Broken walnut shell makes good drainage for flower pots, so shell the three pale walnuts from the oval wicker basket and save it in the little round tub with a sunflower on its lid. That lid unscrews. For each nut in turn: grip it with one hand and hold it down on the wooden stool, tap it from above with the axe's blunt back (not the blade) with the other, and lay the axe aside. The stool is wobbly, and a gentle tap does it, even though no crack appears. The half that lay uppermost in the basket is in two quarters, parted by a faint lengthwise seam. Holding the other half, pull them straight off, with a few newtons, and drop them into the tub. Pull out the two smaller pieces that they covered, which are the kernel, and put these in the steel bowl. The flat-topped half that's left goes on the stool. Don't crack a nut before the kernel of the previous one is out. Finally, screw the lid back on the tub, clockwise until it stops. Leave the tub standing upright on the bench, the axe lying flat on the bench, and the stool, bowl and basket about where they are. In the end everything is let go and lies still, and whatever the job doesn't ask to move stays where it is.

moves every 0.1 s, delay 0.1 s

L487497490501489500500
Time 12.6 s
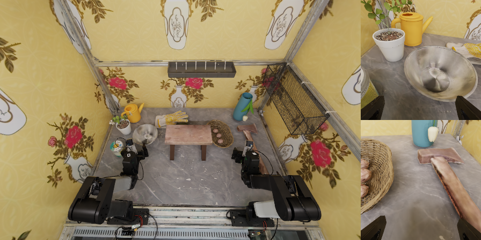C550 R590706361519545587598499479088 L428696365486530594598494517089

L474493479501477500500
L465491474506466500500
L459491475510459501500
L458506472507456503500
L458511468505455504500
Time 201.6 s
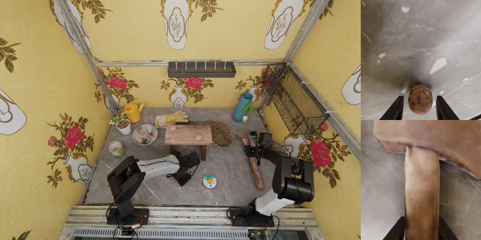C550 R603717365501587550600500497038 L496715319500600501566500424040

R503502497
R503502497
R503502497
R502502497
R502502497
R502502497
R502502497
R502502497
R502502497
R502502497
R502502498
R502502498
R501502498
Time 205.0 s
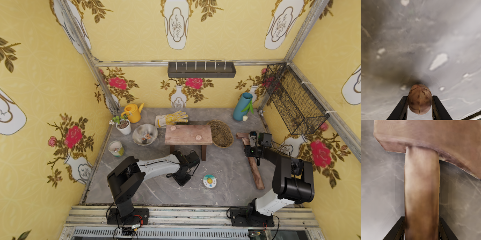C550 R603717365502587550600499497038 L495713318499600500565500424029

R500502498 L531418529529507471490
R500502498 L530417531532506468490
R500502498 L524418535532502467490
R500502498 L518421535530500467490
R500502498 L517418541528497467490
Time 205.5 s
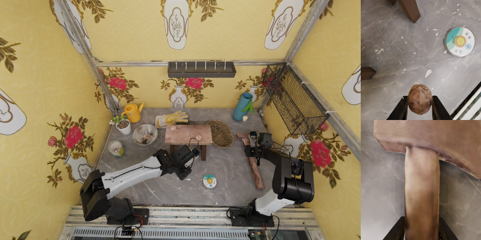C550 R603717365502587550600499497038 L502686324534590527561500421029

R500502498 L517412548528495465490
R500502498 L518410559529494465490
R500502498 L518409567530494465490
R500502498 L516416575532494467490
R500502498 L515421580534493468490
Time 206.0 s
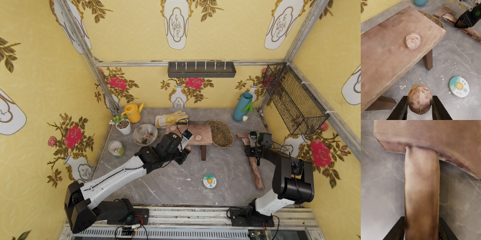C550 R603717365502587550600499497038 L504663343557563553569497428029

R500502498 L511447571531494475490
R500502498 L505470560527495481490
R500502498 L500498534516497490490
R500502498 L497514517508498496490
R500502498 L500502507507500497490
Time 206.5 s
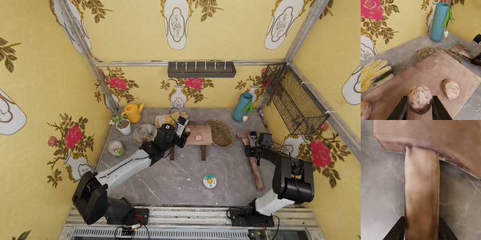C550 R603717365502587550600499497038 L505662364560541568576497435029

R500502498 L502488507508501496490
R500502498 L503478508509501495490
R500502498 L503479508508500496490
R500502498 L503480507508500496490
R500502498 L503480507508500496490
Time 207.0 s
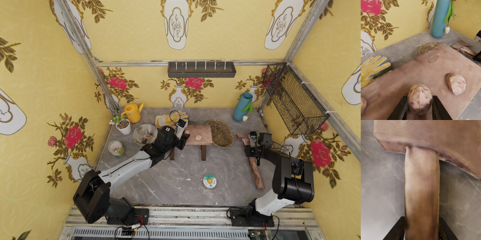C550 R603717365502587550600499497038 L504666364560542568576497435029

R500502498 L503480507508500496490
R500502498 L503480507508500496490
R500502498 L503480507508500496490
R500502498 L502482506507500496490
R500502498 L502485505506500497490
R500502498 L501489504504500498490
R500502498 L500492503
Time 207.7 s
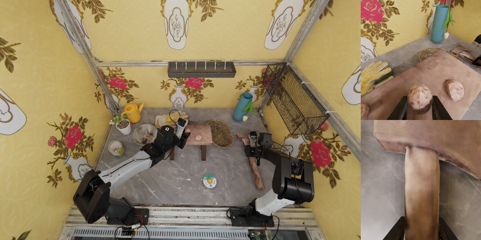C550 R603717365502587550600499497038 L505663365561537570576498435029

R500502498 L500494503
R500502498 L500494502
R500502498 L500494502
R500502498 L499494502
R500502498 L499494502
R500502498 L499495502
R500502498 L500495502
R500502498 L500494502
R500502498 L500495502
R500502498 L500495502
R500502498 L500495502
R500502498 L500495502
R503466516509499498490 L499511501499500501490
R505431534520497495490 L498527500497500503490
R507399539529494485490 L496545496492500506490
R509369545539490475490 L493557491489500509490
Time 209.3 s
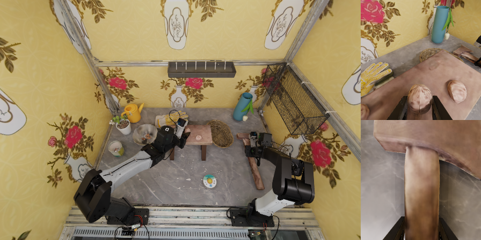C550 R603716363504588548600498494038 L505665366561537570576499435029

R495334550554482465490 L493545491490500508490
R478309551563474457490 L493544491489500508490
R450310542564467454490 L493544491488500509490
R432320530561463454490 L493544490488500509490
R418338519555461455490 L493544490487500509490
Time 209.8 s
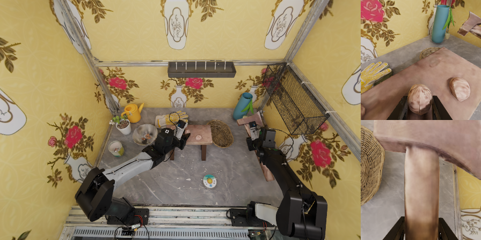C550 R596679368517561577592462509038 L505666366561535571576499435029

R411350511552461457490 L493544490487500509490
R411350507553463459490 L493544490487500510490
R412340505557464462490 L493544490487500510490
R422325502562470470490 L493544490487500510490
R431312501567474478490 L493544490487500510490
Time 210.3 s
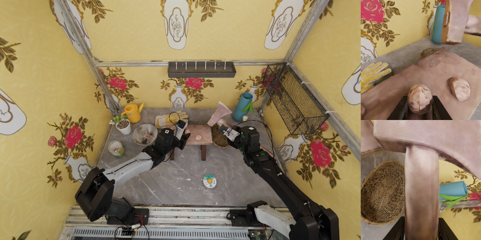C550 R561662368490542590550424541038 L505666366561535571576499435029

R446318497566481488490 L493544490487500510490
R459329491563486495490 L493543490487500510490
R470355485553490503490 L493543490487500509490
R477375481545492508490 L493544490487500510490
R487383482541494511490 L493544490487500510490
